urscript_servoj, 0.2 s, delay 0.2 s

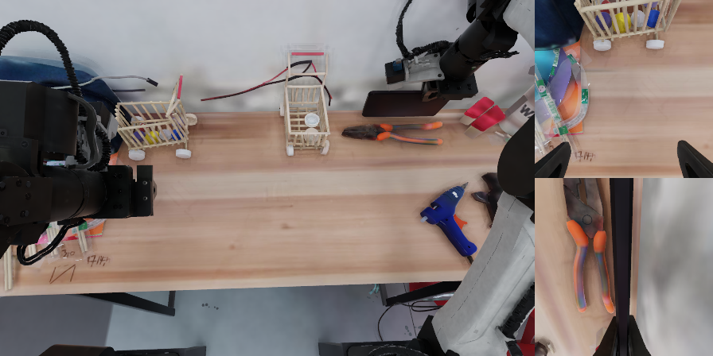R joints -14 127 116 -67 -3 -103, 470 -336 100, 22 -1 -98, 98 -1 22, 8. L joints -4 62 48 -49 -2 -4, 257 215 129, 45 0 -89, 0 -100 0, 94. Camera 57 4 545, 46 -3 -89, -3 -100 2
servoj([-0.2380, 2.2147, 2.0230, -1.1643, -0.0445, -1.7946]) # right
rq_move(233) # right
servoj([-0.0781, 1.0884, 0.8394, -0.8598, -0.0297, -0.0709]) # left
rq_move(0) # left

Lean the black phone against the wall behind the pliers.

servoj([-0.2402, 2.2076, 1.9920, -1.1695, -0.0412, -1.8064]) # right
rq_move(255) # right
